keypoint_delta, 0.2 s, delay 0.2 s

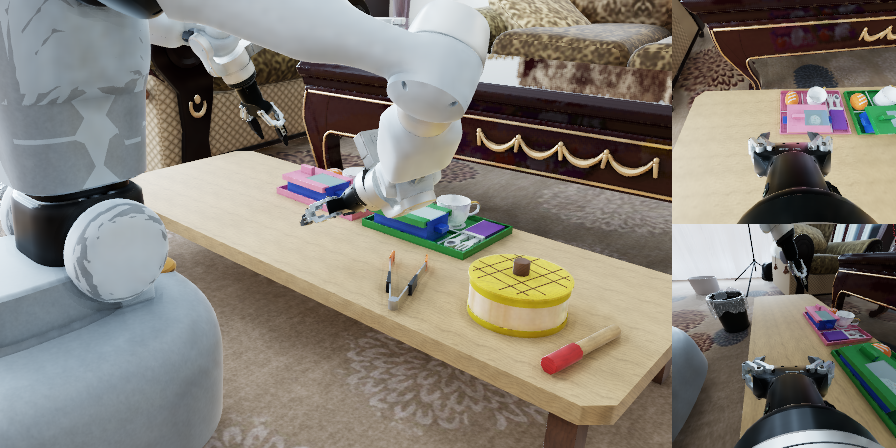R -23 471 1204, -48 57 67, 82 1 58, 100. L -143 397 1528, 35 87 34, 71 -1 -70, 88. Camera 733, 0 37 93, 100 -1 0

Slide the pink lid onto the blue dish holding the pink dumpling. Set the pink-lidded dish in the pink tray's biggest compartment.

R500500500504500503497500497 L461485493509500491493500509
